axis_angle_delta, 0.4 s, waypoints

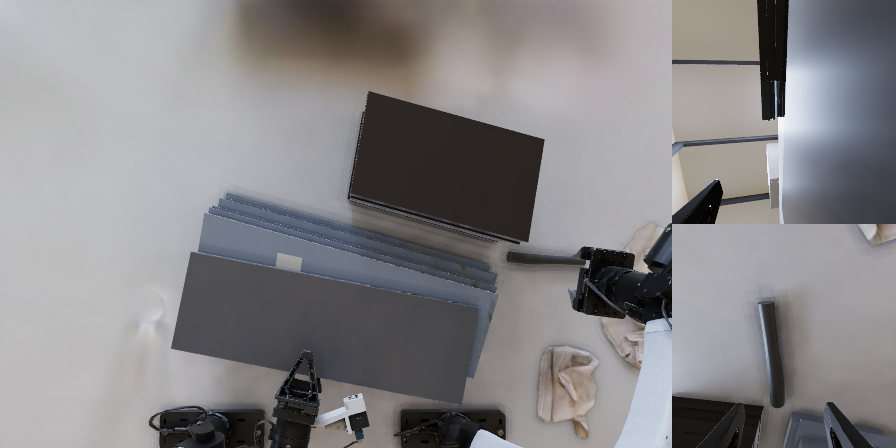R 303 -425 98, 8 0 -100, -99 13 -8, 58. L 176 40 142, 97 -20 -16, -16 0 -99, 89. Camera 364 -6 849, 4 0 -100, 0 -100 0

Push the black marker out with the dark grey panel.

right position: 2.2 1.0 -3.6; rotation: 0.08 0.89 0.46 5.8; gripper: 5.7
left position: -0.4 -0.7 -2.3; rotation: 0.30 0.64 -0.71 5.5; gripper: 8.9
